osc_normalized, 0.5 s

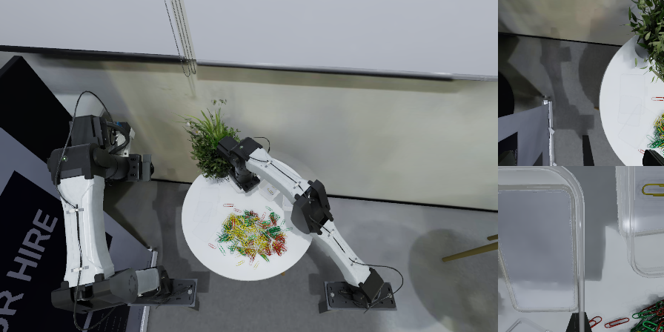R 352 60 60, 7 3 -100, -77 -63 -7, 2. L 271 352 306, 47 -1 -88, 1 -100 2, 92. Camera -106 18 924, 53 3 -84, 2 -100 -2

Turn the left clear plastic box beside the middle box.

[-0.097, -0.154, -0.005, -0.076, 0.061, 0.554, 0.99, 0.000, 0.000, 0.000, 0.000, 0.000, 0.000, -1.00]
